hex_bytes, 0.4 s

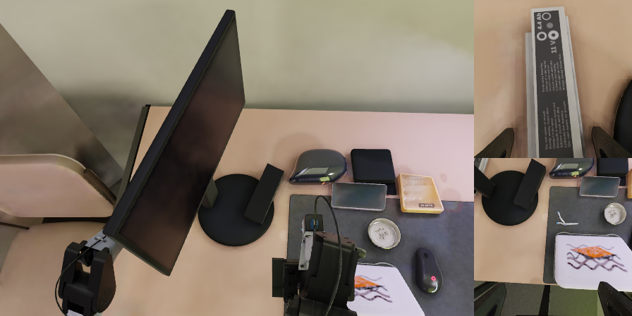R 74 668 135, 2 88 48, 100 0 -5, 92. L -251 969 471, 23 80 56, 92 0 -38, 78. Camera 985, -8 86 50, 100 9 0

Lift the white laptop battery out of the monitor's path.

80080080080080080000082580F8007F680D7FBE1F
